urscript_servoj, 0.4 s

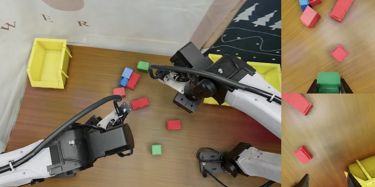R joints 38 82 63 -65 0 -19, 205 -149 125, 9 8 -99, 83 -55 3, 53. L joints -75 74 51 -57 -19 -28, 117 95 113, 37 -8 -93, -67 -72 -20, 31. Camera 49 -2 728, 27 -2 -96, -2 -100 1
servoj([0.6592, 1.4225, 1.1008, -1.1344, 0.0034, -0.3248]) # right
rq_move(107) # right
servoj([-1.3145, 1.2921, 0.8975, -0.9975, -0.3360, -0.4899]) # left
rq_move(169) # left

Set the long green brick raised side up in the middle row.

servoj([0.7761, 1.5833, 1.1985, -1.1001, 0.0072, -0.4645]) # right
rq_move(108) # right
servoj([-1.3871, 1.4237, 1.0372, -1.0222, -0.2003, -0.3466]) # left
rq_move(255) # left
